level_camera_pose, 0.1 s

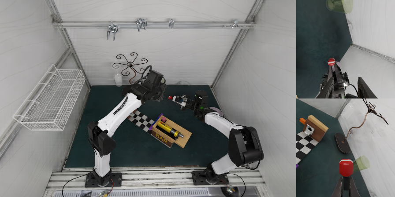R 178 663 557, -76 28 59, 32 -63 71, 9. L 94 563 537, 48 61 63, 26 -79 56, 37. Camera 887, 1 76 65, 100 -1 0
R544666389424528559532437571009 L524641384548561563526421556037

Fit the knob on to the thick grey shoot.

R535651394416510554526421555000 L524641384548561563526421556038
